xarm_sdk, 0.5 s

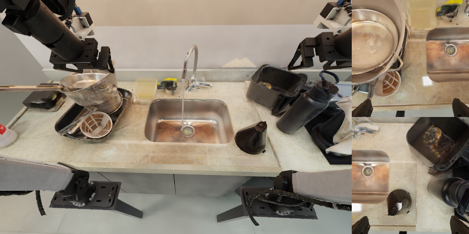R 277 -349 494, 50 2 -87, 3 -100 0, 93. L 272 248 484, 46 -2 -89, -2 -100 1, 93. Camera -85 -5 718, 62 4 -78, 4 -100 -2
right.set_servo_cartesian([277.2, -348.9, 493.6, -179.8, -29.8, 1.3])
right.set_gripper_position(850)
left.set_servo_cartesian([271.6, 247.5, 483.7, 179.2, -27.2, -0.7])
left.set_gripper_position(850)

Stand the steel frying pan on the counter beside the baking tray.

left.set_servo_cartesian([266.7, 303.3, 479.7, 188.0, -29.3, -30.7])
left.set_gripper_position(753)
